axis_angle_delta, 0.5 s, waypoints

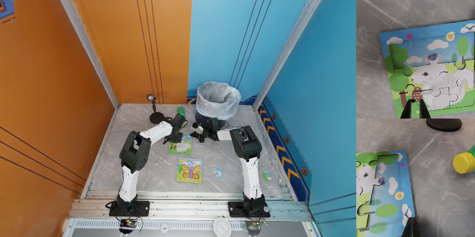R 452 -39 17, 23 83 -50, 96 -26 1, 0. L 381 78 57, 22 -7 -97, -24 -97 1, 9. Camera -122 48 897, 64 1 -77, 1 -100 -1

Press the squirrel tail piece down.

right position: -0.5 -0.4 -1.6; rotation: -0.59 0.74 -0.31 3.4
left position: 2.5 0.3 1.8; rotation: -0.09 -0.18 -0.98 27.5; gripper: 2.4
